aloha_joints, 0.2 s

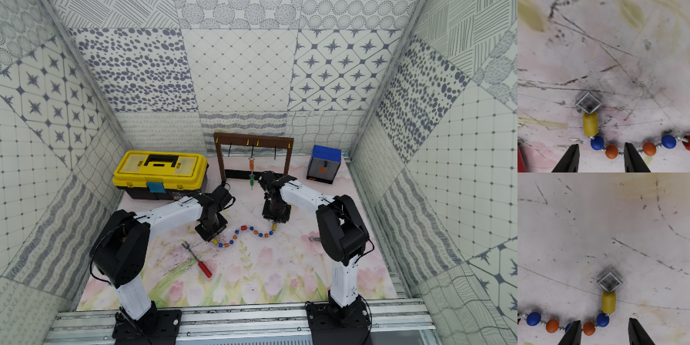R joints 28 112 82 -56 0 44, 332 -124 59, 6 3 -100, -27 -96 -4, 37. L joints -36 104 70 -52 -3 -78, 278 113 56, 5 -2 -100, 67 -74 5, 37. Camera -97 -28 876, 64 -4 -77, -4 -100 2
[-0.620, 1.820, 1.225, -0.912, -0.054, -1.364, 0.42, 0.488, 1.955, 1.426, -0.974, 0.006, 0.775, 0.42]

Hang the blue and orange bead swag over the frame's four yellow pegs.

[-0.622, 1.834, 1.245, -0.975, -0.045, -1.371, 0.41, 0.497, 1.967, 1.440, -1.023, 0.000, 0.792, 0.41]
